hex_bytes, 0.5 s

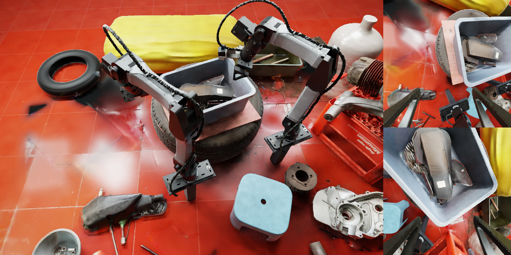R 183 730 823, -28 94 20, 16 -16 97, 93. L -196 715 672, 12 88 47, 95 -23 19, 92. Camera 1207, -1 82 58, 100 1 0

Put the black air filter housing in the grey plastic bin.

80880080B7F38017FC000800800800800800800002
